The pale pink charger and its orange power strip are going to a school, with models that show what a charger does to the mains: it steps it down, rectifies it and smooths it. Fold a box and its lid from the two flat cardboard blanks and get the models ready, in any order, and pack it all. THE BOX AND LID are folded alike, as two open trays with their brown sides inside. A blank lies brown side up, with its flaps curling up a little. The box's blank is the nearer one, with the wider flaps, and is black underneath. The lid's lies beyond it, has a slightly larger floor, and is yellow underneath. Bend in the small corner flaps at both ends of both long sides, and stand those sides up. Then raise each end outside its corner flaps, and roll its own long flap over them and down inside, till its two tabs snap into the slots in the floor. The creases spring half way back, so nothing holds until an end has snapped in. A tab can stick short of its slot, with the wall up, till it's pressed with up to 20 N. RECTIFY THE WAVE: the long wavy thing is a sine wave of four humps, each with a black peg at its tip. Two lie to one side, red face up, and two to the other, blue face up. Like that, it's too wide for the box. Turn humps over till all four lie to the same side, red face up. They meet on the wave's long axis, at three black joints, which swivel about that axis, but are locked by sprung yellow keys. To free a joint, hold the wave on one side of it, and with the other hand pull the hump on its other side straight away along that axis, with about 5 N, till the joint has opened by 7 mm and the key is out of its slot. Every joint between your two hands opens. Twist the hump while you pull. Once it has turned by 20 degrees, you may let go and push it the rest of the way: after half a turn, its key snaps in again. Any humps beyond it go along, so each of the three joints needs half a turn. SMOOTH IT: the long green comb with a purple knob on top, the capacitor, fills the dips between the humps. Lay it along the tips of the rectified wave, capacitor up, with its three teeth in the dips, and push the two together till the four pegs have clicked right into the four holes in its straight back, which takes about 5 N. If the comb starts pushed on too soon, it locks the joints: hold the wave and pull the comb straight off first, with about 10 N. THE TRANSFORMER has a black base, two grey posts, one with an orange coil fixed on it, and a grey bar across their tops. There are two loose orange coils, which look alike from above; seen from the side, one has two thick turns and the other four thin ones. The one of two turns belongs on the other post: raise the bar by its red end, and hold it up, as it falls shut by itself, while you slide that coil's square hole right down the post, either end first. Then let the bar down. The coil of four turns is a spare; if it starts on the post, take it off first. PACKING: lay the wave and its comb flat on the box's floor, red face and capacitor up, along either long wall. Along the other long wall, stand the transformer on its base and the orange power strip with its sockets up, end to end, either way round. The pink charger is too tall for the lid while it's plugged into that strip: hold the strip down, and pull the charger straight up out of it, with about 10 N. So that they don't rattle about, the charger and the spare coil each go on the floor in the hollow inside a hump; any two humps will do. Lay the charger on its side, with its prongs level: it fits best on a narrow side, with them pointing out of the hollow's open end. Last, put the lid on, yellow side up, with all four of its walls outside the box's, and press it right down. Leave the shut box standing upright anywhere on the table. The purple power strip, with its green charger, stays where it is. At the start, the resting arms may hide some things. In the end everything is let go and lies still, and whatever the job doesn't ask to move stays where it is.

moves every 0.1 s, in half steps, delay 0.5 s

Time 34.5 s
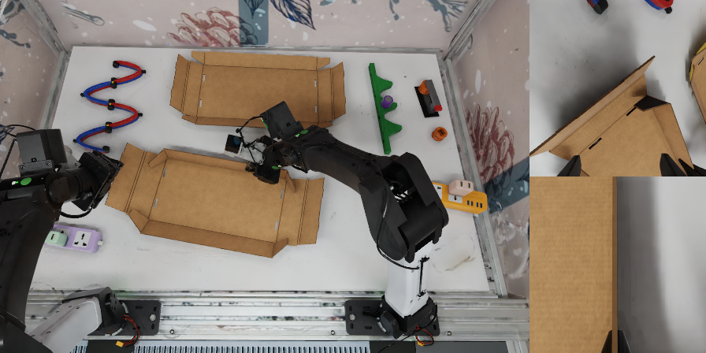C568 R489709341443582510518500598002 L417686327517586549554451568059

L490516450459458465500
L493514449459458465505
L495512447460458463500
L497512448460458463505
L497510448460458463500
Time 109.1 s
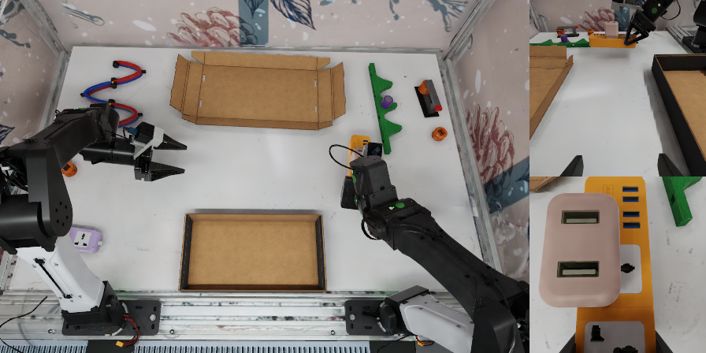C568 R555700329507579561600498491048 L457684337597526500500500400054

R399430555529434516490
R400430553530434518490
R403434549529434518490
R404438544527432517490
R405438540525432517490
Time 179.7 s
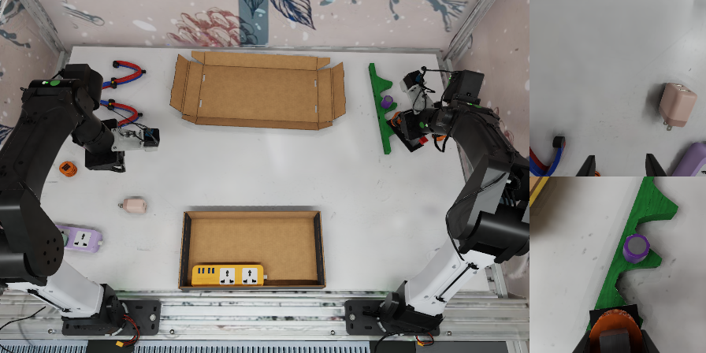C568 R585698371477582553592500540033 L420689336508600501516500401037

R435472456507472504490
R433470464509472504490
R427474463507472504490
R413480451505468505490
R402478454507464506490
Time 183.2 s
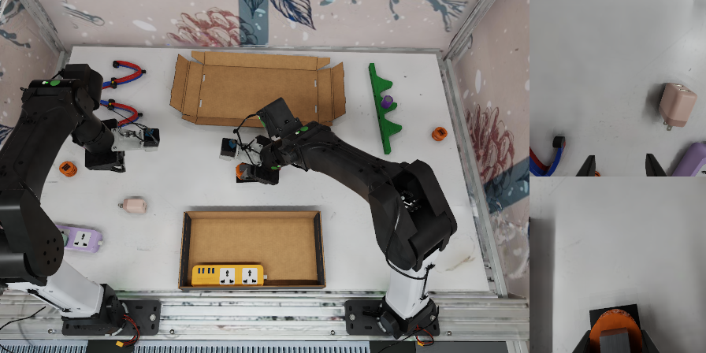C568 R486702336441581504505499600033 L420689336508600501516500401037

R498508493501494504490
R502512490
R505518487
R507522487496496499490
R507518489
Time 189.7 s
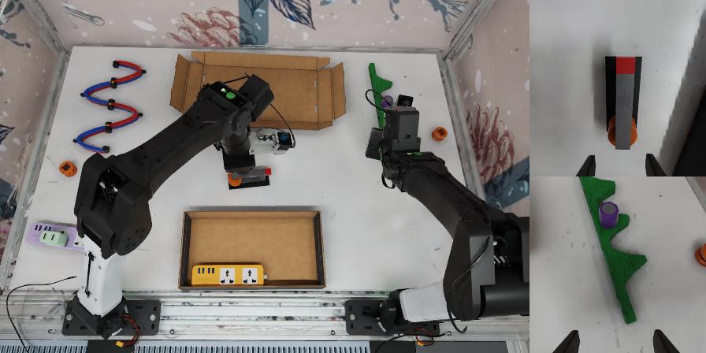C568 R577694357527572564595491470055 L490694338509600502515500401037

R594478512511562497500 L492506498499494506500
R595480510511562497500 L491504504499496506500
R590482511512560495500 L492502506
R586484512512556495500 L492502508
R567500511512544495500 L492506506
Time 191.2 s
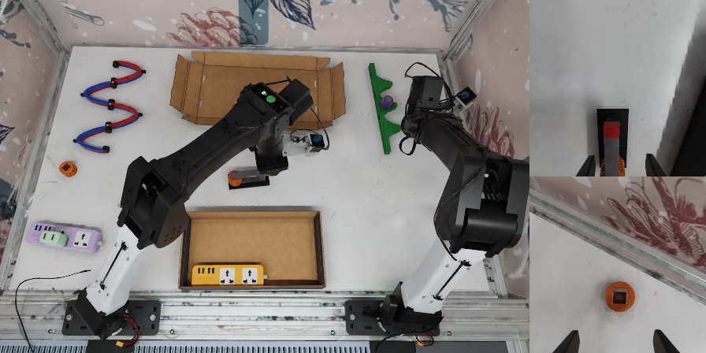C568 R610698367564568537551499414055 L505695337510600501514500401037

R508510500505506497500 L497506505
R508504500505506497500 L499504504
R508500500505506497500 L499500504
R510496501505506497500
R508496500505506497500
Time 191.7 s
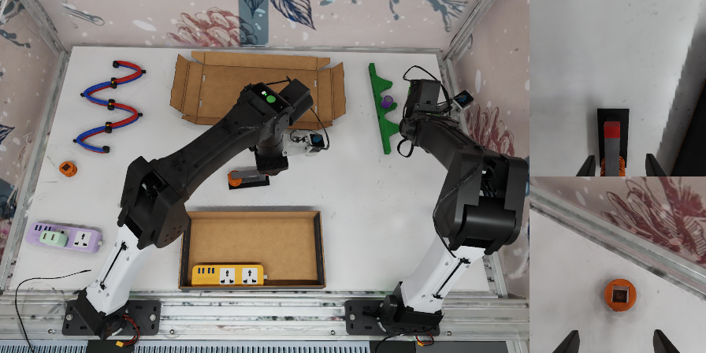C568 R610701366564568536550498414055 L505695337509600501514500401037

R508498500503506497500
R508498500503506497500
R508498500503506497500
R508498500503506497500
R508498500503506497500
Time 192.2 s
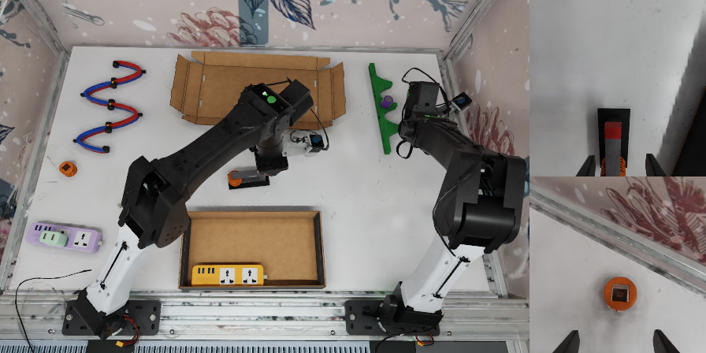C568 R610703366564568536550499414055 L505695337508600501515500401037

R508496500503506497500
R508494500503504497500
R508492500
R508492500
R506492500
R506494500
R507494498
R522512510502506499500 L500512506503502497500
R537528518503510497500 L501522511503502495500
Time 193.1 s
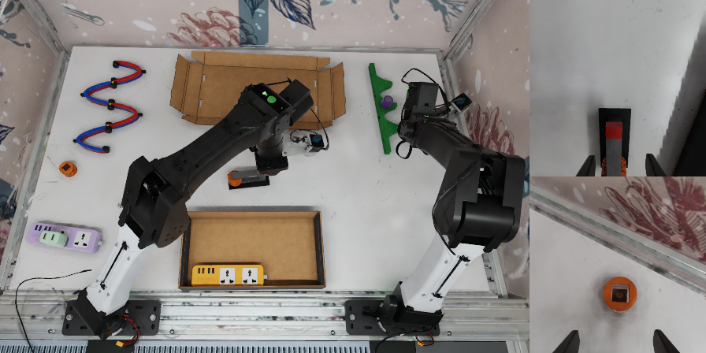C568 R611703366564568536550499413055 L505695337508600502515500401037

R537528518503510497500 L499524510503504497500
R536522520505508497500 L498518510
R529508522507506498500 L498516508503504497500
R528504526509506498500 L495520503
R525506523507506498500 L494516500
R516500517505504497500 L494514500500506498500
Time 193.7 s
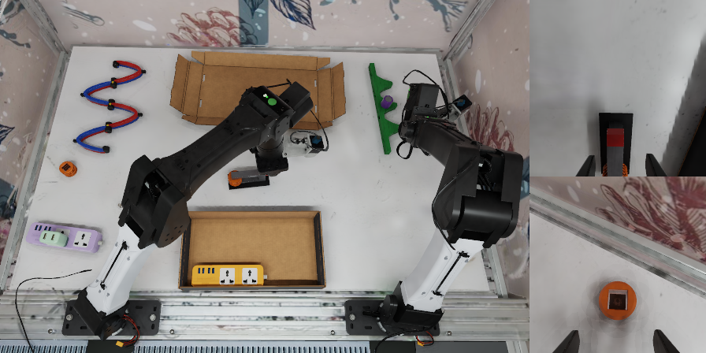C568 R613707367565568534547498412055 L505698338508600502515501401037

R511492513 L494514500
R508488510 L494512499500506500500
R508488510 L494512499
R508488508 L492514498
R508490508 L491516496
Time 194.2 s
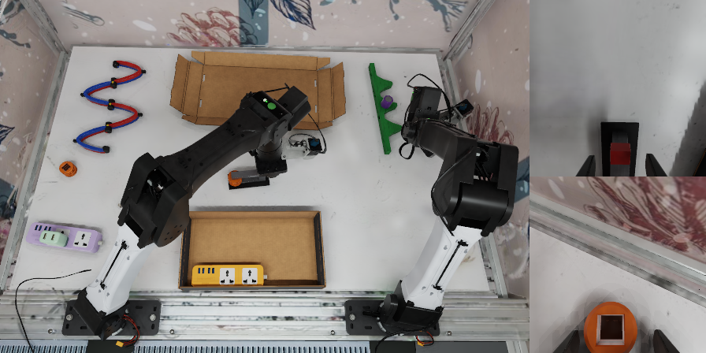C568 R618713369567568531544498410055 L505703339509600502515501401037

R508490508 L492508498
R508490508 L494502499
R506490508 L494498499
R506490508 L492498498
R507490506 L492498498
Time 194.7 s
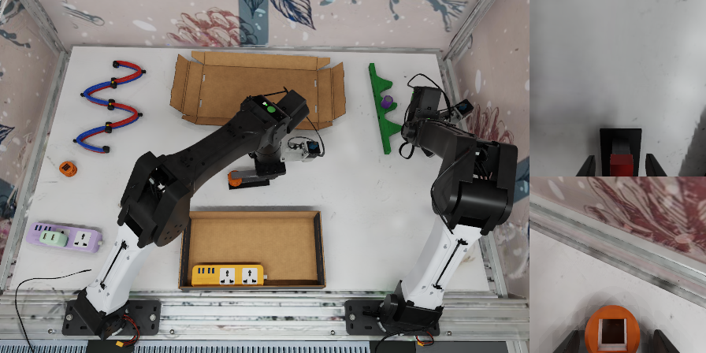C568 R618713369567567532544498410055 L505706339509600502513501401037

R507492506 L492498498
R507492506 L493498496
R507492506 L493498496
R505492505 L493498496
R505492505 L493498496
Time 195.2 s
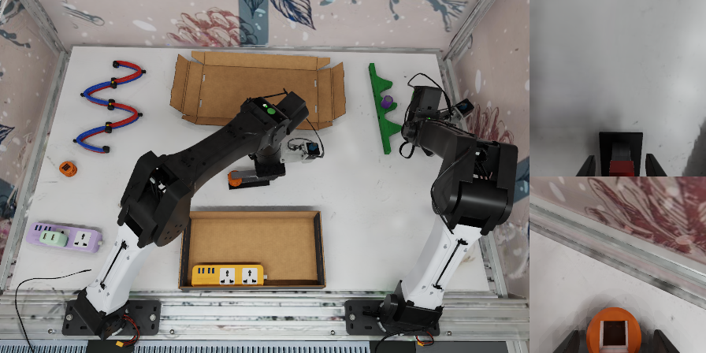C568 R618713369567567532544499410055 L505707339509600502513501401037

R505492505 L493498496
R503494505 L494494499
R503494503 L494494499
R503496503 L494492499
R503496503 L494492499
R504496501 L496492499
R504496501 L496492499
R502496500 L496492499
R501496502 L496492499
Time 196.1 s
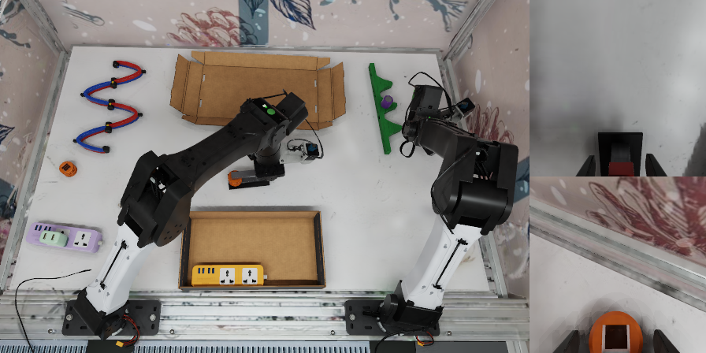C568 R619712370567567532544499410055 L504707339508600502513501401037

R501496502 L496492499
R501496502 L496492499
R501496502 L497492497
R501496502 L497492497
R501496502500500500495 L499492498500502500495
R502498500500500500495 L498490500500502500495
R500500500500500500490 L498490500500502500490
R500502498498500500490 L498488500500500500490
R500500498498500500490 L500490500500500500490
R500502498498500500490 L500488500500500498490
R500500498500500502490 L500490500500500498490
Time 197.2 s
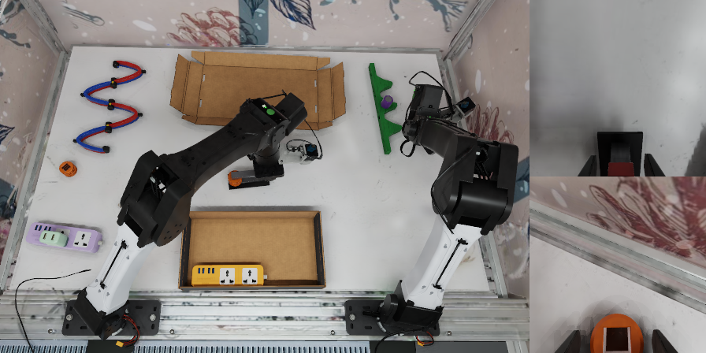C568 R619712370568566532543500410052 L504708339508600502512501401033

R500500498500500502490 L500488500500500498491
R500502498500500502490 L500488500500500498492
R499500498500500502495 L500490500500500498495
R499502498500500502495 L500490500500500498495
R499472498498500501495 L501478502503502482505
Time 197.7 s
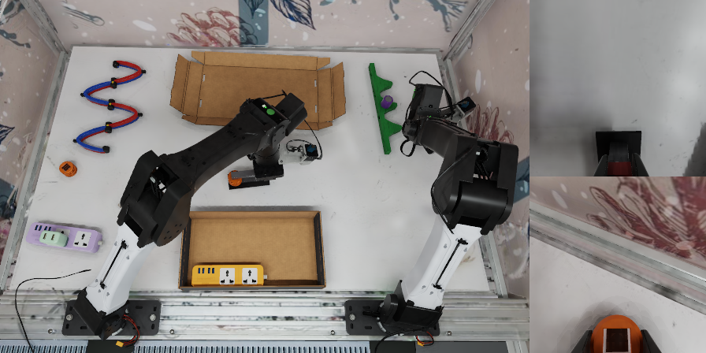C568 R619711370568566532543500410034 L504708339508600501512500401016

R498442500498498501505 L503466503505502466500
R492430500498490501500 L505456503509502451500
R486424498501482502500 L512448509511502443500
R476428498504468501500 L520440511513504435500
R469442500506456501500 L526438511513506433500
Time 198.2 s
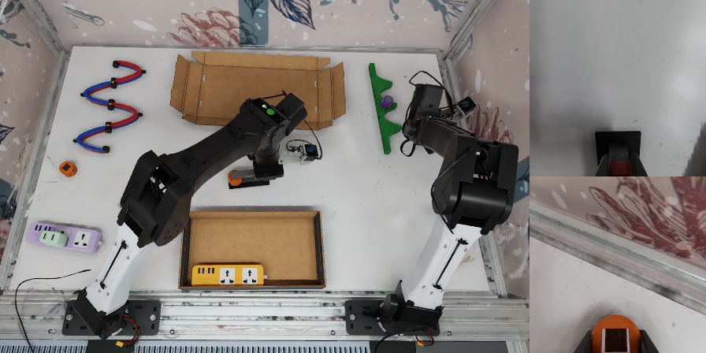C568 R619711370568566532543499410033 L504708339508600501512500401016

R460466496504446501500 L522436510513508433500
R457474499504440501500 L520438509515508434500
R452474502506438500500 L516438508515508434500
R449466507511436499500 L515438508517510434500
R449462507511436499500 L511438507517510434500
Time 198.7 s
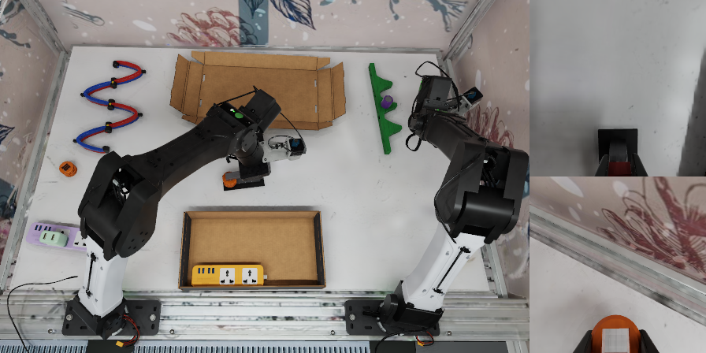C568 R618702371566566537549499413033 L500703338532595504514500401016

R447462507511434499500 L507438504517510434500
R445464504511434499500 L503436503519510435500
R442468502511434499500 L501434502519510433500
R440470499511432499500 L498434501521510435500
R439468497511432499500 L492434498521510435500
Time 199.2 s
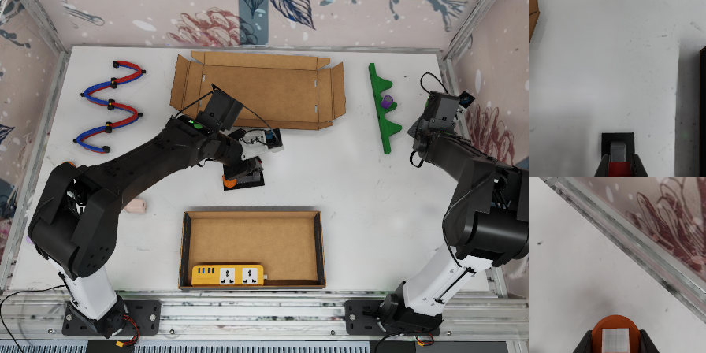C568 R612703367551568553573498432033 L498695338562578508514499401016

R440470493511432499500 L486444497520510439500
R437470490508432500500 L481454495517508442500
R435472487508432500500 L477470492513506450500
R432476483508432502500 L471484491508504454500
R431478480506432501500 L482488491504504468500
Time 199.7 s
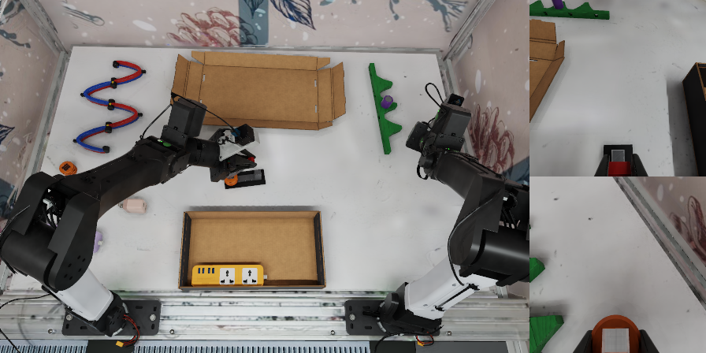C568 R605701365530568567592499460033 L495689338585551512514500401016

R431478478506432501500 L492492492503502482500
R432478476506432501500 L499496496502502492500
R432476476505432503500 L501498494
R432478474505432503500 L501498496
R432478476505432505500 L501498494
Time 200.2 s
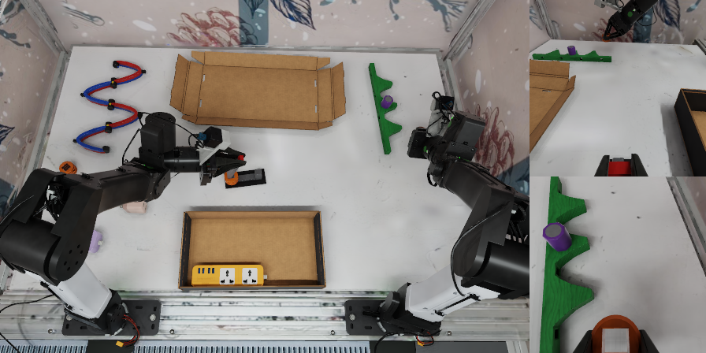C568 R598699363506567574600499492033 L489685337597521513513500401016

R428480473506432508500 L501498494
R425484470504432509500 L501498494
R414490465504434509500 L501500494
R406494464501434511500 L501500494
R395492461501434511500 L501500494
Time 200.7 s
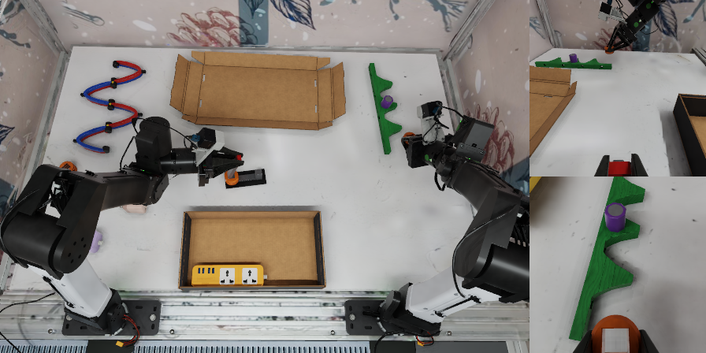C568 R591700360482568571597499525033 L488684337598517514514500401016

R388490463501434513500 L500500494
R378490460501436513500 L500500494
R377490458500438515500 L501500496
R405490461500454515500
R407490462500456515500
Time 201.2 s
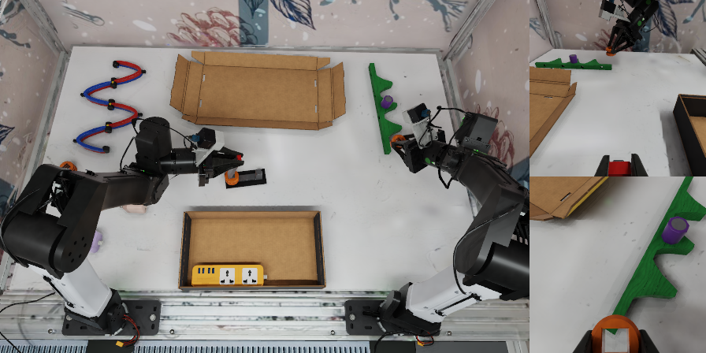C568 R582698356460568562583499555033 L488684337598517513514500401016

R403488461498454514500
R413488467498460514500
R406488464498456514500
R403488459498454514500
R417488462497460514500
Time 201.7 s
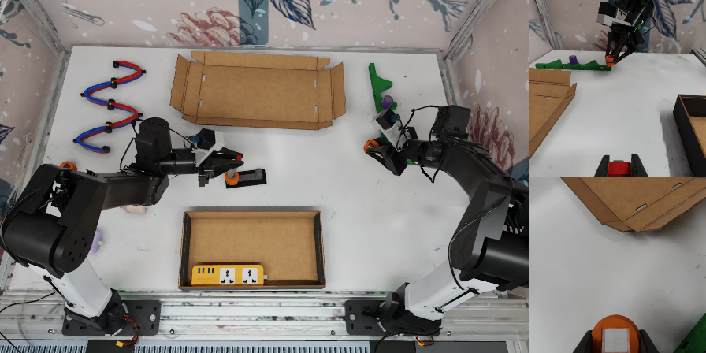C568 R565699353443568546562499579033 L488684337598516513513501401016

R409486460496458515500
R406486457494456515500
R420486459494462515500
R411486454494458515500
R410486450492456516500
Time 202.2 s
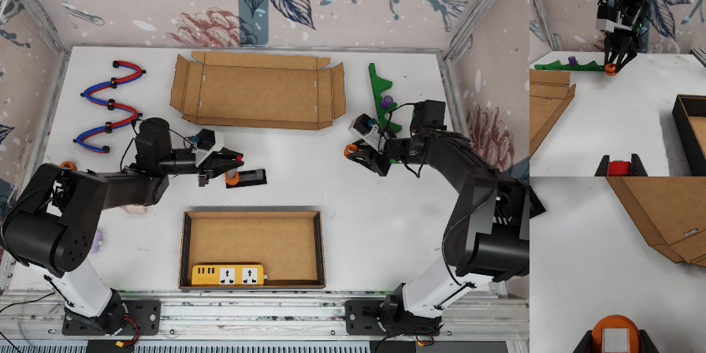C568 R551699350434568532543499590033 L488684337598516513513501401016

R422484457492464516500
R415484453492460516500
R412484450490458514500
R426484458490466514500
R422486457490468514500
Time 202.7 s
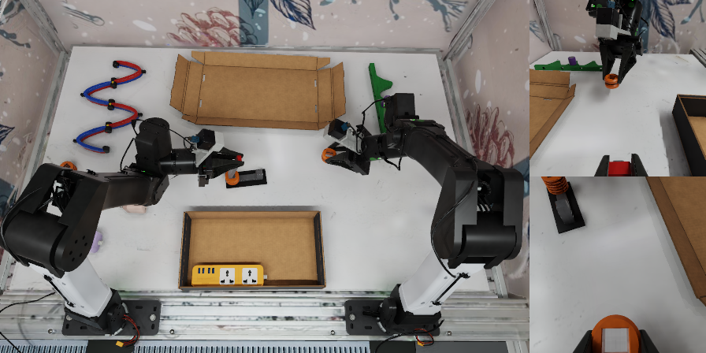C568 R538700347429568516521499598033 L488684337598516513513501401016

R428486457488474514500
R437486463490476514500
R440488468491482512500
R446490470491488512500
R451490473491492510500
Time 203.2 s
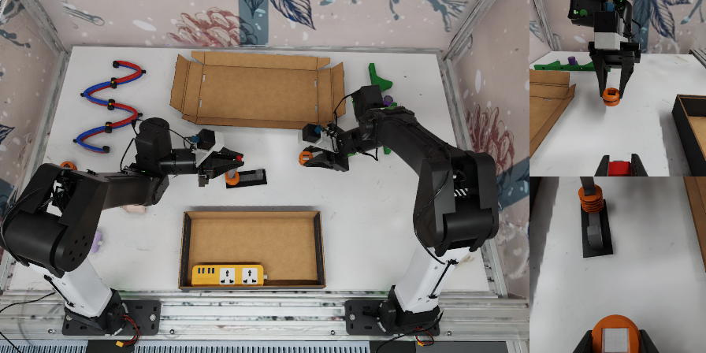C568 R523700344427568500499499600033 L488684337598516513513501401016

R458490477493494511500
R466492481494496509500
R470496482492496506500
R470500480492496506500
R471502478493496504500
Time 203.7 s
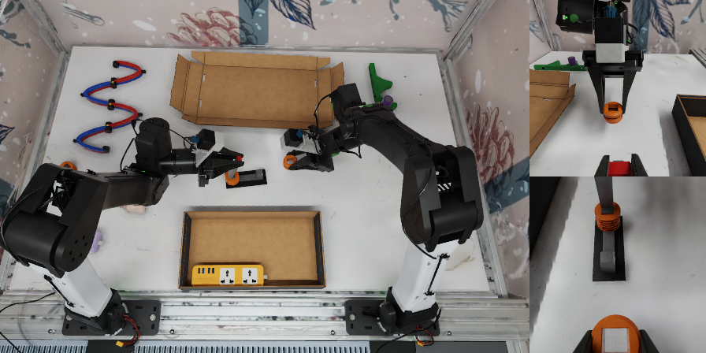C568 R514700342427568493489498599033 L488684337598516513513501401016

R470500480495496503500
R476498479493498504500
R483498477493498504500
R489498477490498506500
R492498475490498506500
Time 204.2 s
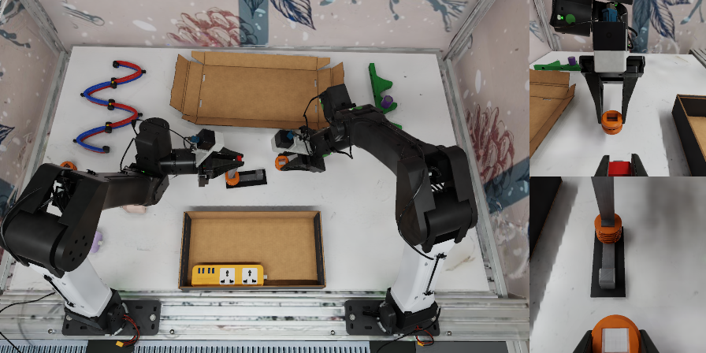C568 R510701342427568493487497599033 L488684337598516513513501401016

R490498473488496505500
R490498473488496505500
R491498471488496505500
R490498473488496505500
R490498473488496505500
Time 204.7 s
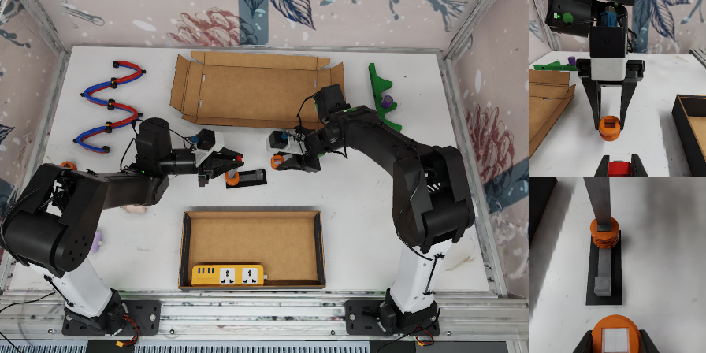C568 R507701343428569494487495599033 L488684337598516513513501401016

R490498473488496505500
R490496473488496505500
R490496473488496505500
R492496475490496506500
R492496475490496506500
R492496475490496506500
R492496475490496506500
R492496475490496506500
R492496475490496506500
R494496476490498506500
R497498481493498504500
R497496489495498503500
R497492495
R497492495
R499492498
R498492500
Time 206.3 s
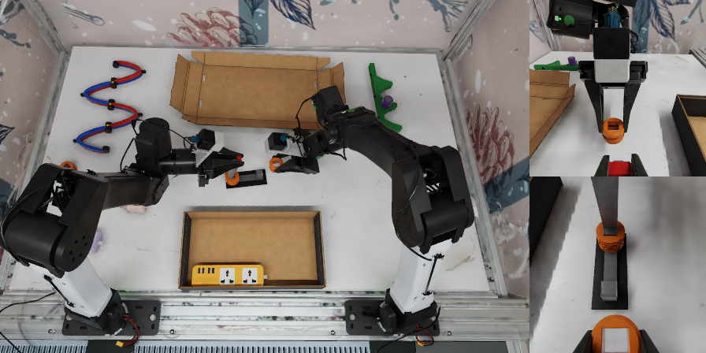C568 R507702341427568492486498599033 L488684337598516513513501401016

R496492499
R496492499
R498492500
R498492500
R498492500
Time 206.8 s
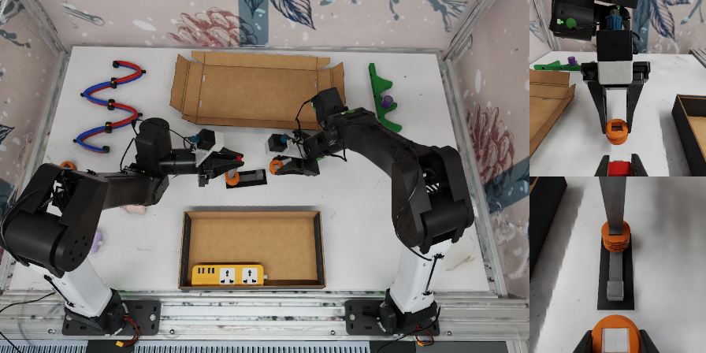C568 R507702339427568490486499599033 L488684337598516513512501401016

R498492500
R484494500500502502500
R471498499
R473498501
R472500503502504500500
R476502506504506501500
R475504508504506501500
R482504506
R485502509
R488504507
R486506505
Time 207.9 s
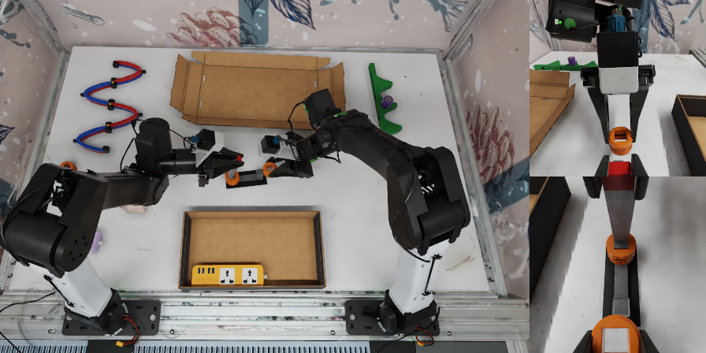C568 R502701338427567489486501599033 L488684337598516512512501401016

R486508505
R492506506
R496504509502502499500
R500506508
R499506510
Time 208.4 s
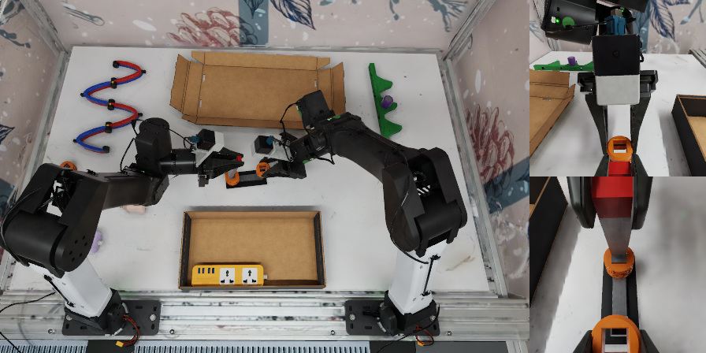C568 R498701337426566489487501599033 L488684337598516512512501401016

R500506508
R500506508
R502506509
R501506511
R500506508
R499506510
R501506511
R501506511
R500506508
R499504510
R499506510
R501504511
R499504510
R499506510
R501504511
R501504511
R499504510
R499504510
R501504511
R501504511
R500504508
R499504510
R501506511
R501504511
R499504510
R499504510
R501504511
R501504511
R499504510
R499504510
R499504510
R500506508
R501504511
R499504510
R499504510
R501504511
R499502510
R499502510
R499502510
R499502510
R499502510
R499502510
R500502508
R500500508
R500498506
R501498504
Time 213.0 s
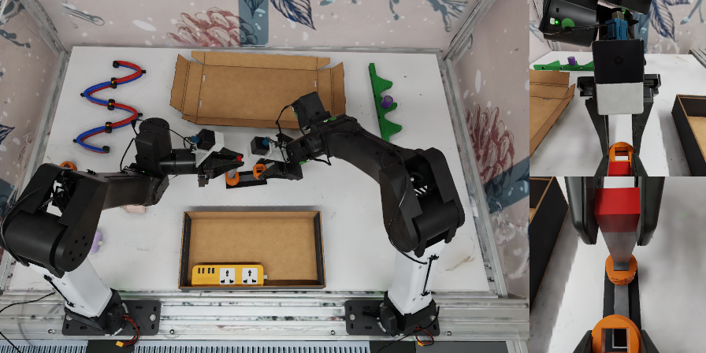C568 R497702337426566489486501599033 L488684337598516512512501401016

hold
hold
hold
hold
hold
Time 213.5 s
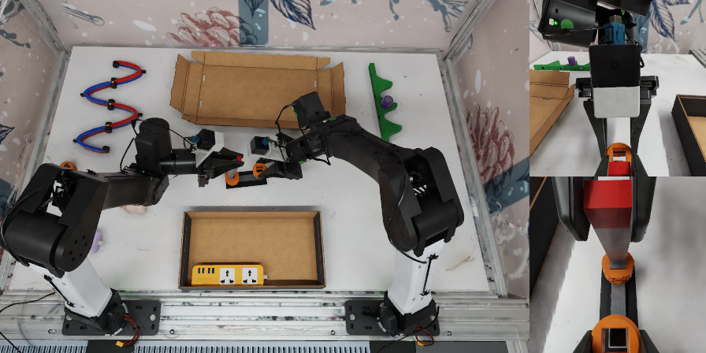C568 R497702338426566490487500599033 L488684337598516512512501401016

R502506500
R502514500
R500516498
R503520495
R504522493
R504522491
R505526489
R507528487495500497500
R507532487495500497500
R507536487495500497500
R507538487495500497500
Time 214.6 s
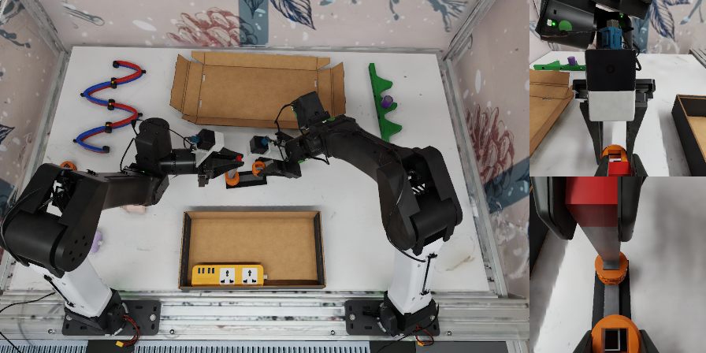C568 R496703339425566492487498599033 L488684337598516512512501401016

R510538486493500494500
R510538484491500494500
R513540483492502492500
R513540483492502492500
R513540483492502492500
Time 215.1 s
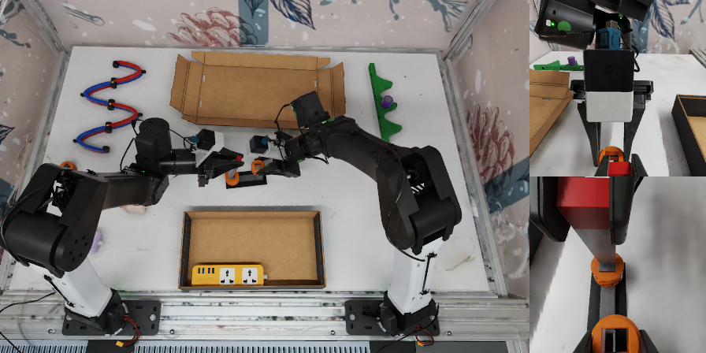C568 R495703340424565493487496599033 L488684337598516512512501401016

R515540483490502489500
R515540481490500489500
R515540481490502489500
R515540481490502489500
R515540481490500489500
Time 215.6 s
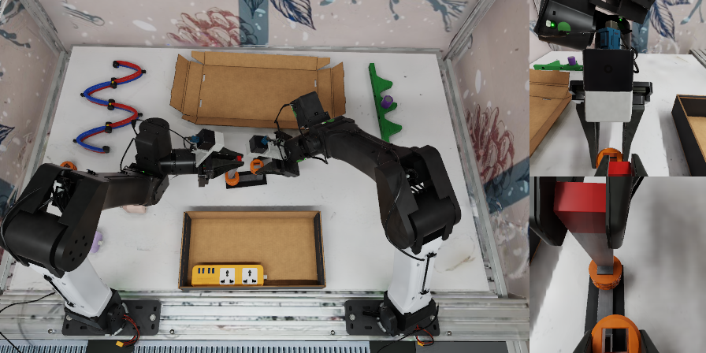C568 R495703340423564493487495599033 L488684337598516513513501401016

R515540481490502489500
R515540481490502489500
R515540481490500489500
R500500500500500500500
hold
hold
hold
hold
hold
R500500500
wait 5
R506488491497500495500
R514478485494500490500
R515472483494500490500
R513468483496500493500
R509468488
R506466493
R510468494505498503500
R516470494505498503500
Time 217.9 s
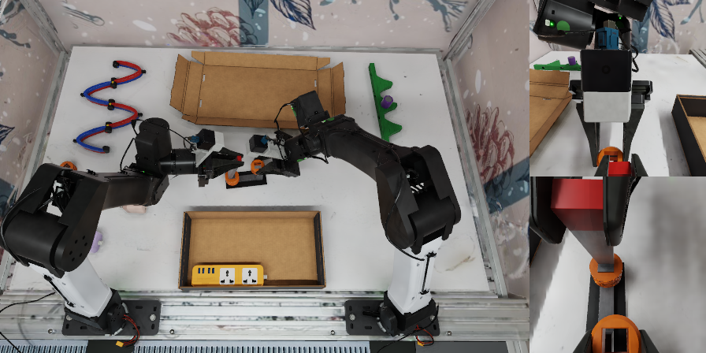C568 R496703340425566492487498599033 L488684337598516513513501401016

R524476494503496505500
R529480491503496505500
R532482490
R526482488501496504500
R522482487501496504500
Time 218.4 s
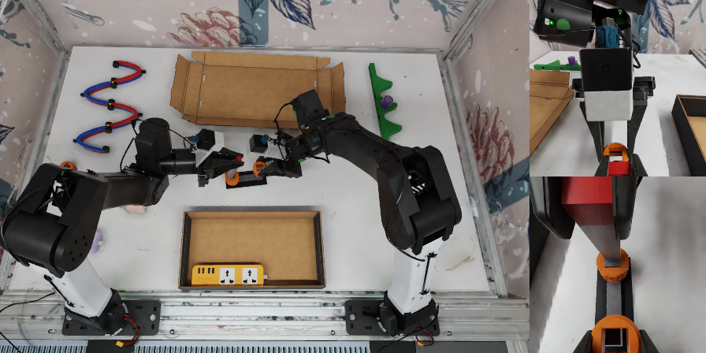C568 R497702339427568490488501599033 L488684337598516513513501401016

R519480488500496506500
R523482491
R523482491
R515482489500498506500
R507480487500498506500
